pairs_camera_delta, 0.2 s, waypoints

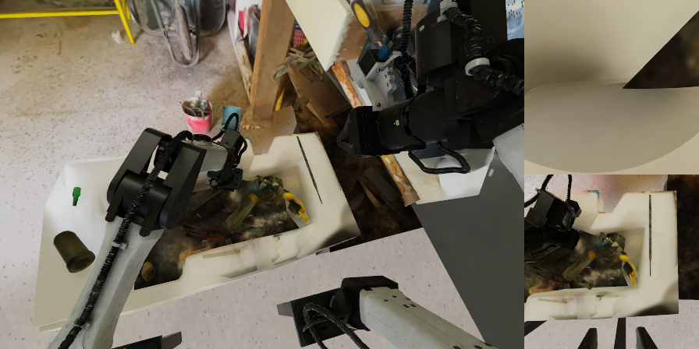R 149 -59 420, -28 4 96, 95 -11 28, 27. L -113 36 817, -1 34 94, 99 16 -5, 20. Camera 572, 11 -48 -87

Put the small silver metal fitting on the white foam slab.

R: position x=+0 y=+0 z=+0 rotation rx=-0.1 ry=+0.0 rz=+0.0 grip=+1 | L: position x=+2 y=-8 z=-5 rotation rx=+0.8 ry=+0.4 rz=-0.1 grip=-12
